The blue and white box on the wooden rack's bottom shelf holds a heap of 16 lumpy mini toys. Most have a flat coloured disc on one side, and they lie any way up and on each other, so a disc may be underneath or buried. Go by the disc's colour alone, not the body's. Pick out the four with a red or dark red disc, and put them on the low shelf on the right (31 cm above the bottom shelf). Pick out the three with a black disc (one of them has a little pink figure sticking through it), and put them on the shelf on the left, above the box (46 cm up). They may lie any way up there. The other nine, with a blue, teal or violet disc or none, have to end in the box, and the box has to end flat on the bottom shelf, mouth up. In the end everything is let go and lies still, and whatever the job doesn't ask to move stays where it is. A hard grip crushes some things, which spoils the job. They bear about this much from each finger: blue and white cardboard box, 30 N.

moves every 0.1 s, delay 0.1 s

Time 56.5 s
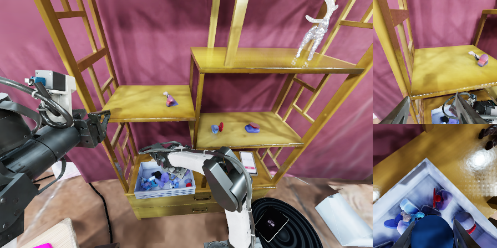C540 R500664356529584546583502444045 L446554322510514599600500490057

R496481505504500503500
R496482505504500503500
R496482505504500503500
R496482505504500503500
R497484505504500503500
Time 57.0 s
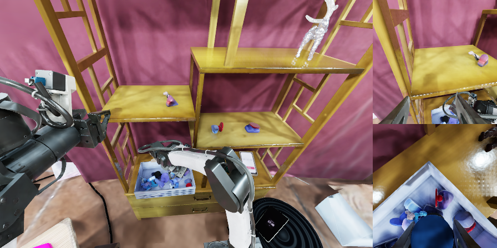C540 R499662356528584546583504444045 L446554322510514599600500490057

R498489503503500502500
R500495502
hold
hold
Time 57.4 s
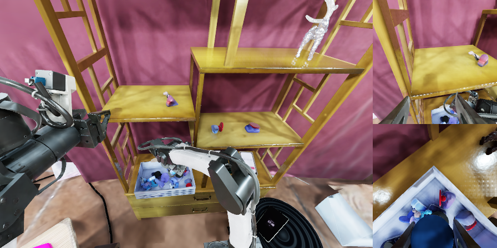C540 R498659357525584549582508444045 L446554322510514599600500490057

hold
R491500500500495500500
R481499500500490501500
R478500500500487501500
R476501499499485501500
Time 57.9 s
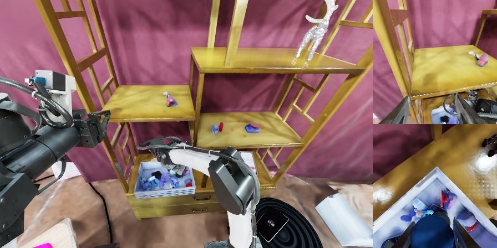C540 R497658358524583550585508447045 L446554322510514599600500490057

R472509496496479499500
R468516496494475497500
R460516494493468496500
R454517494493462496500
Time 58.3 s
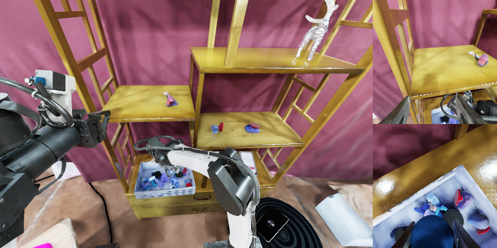C540 R489657359513583554593509464045 L446554322510514599600500490057

R448518494492458496500
R447519493492456495500
R445521492492454495500
R444522490492453496500
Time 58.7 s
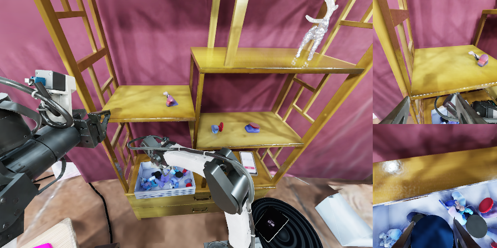C540 R475658360494585553600506501045 L446554322510514599600500490057

R446525490492454497500
R447527489493455497500
R463540487493466497500
R479551485493476497500
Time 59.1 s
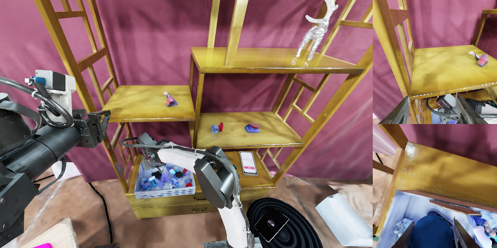C540 R461661361477587544592504540045 L446554322510514599600500490057

R490551485493485497500
R498551483493491497500
R500547484493494497500
R502544485493496497500
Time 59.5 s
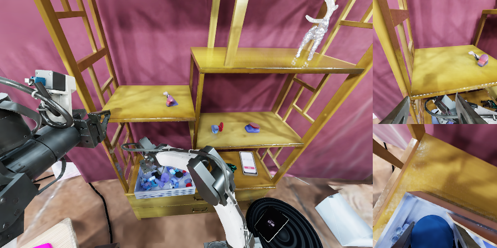C540 R457668360471587541585504552045 L446554322510514599600500490057

R502537486493497497500
R502533486493497497500
R501521490495498498514
R500512494496499500511
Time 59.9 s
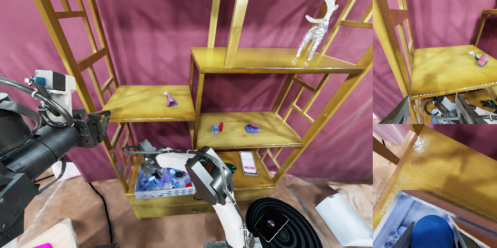C540 R457671360471587540585504553048 L446554322510514599600500490057

R500513494496499500505
R499513494496498500500
R499513493496498500500
R498513492496498500500
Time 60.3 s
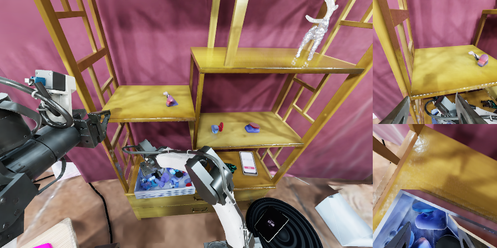C540 R457671360471587540585504553057 L446554322510514599600500490057

R498513492496498500500
R498513492496498500500
R499513493496498500500
R500512494497499499500
R501512495497499499500
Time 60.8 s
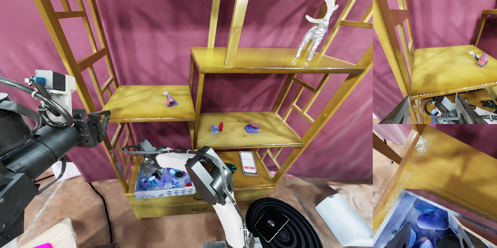C540 R457672360470587539584505554057 L446554322510514599600500490057

R503511497
R503509498
R501504499
hold
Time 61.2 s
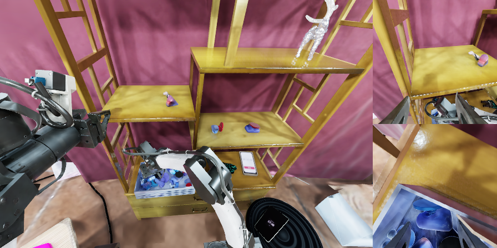C540 R457674358471588537584506554057 L446554322510514599600500490057

hold
hold
R505477494501501500500
R509455487502501501500
R508432488505501504500
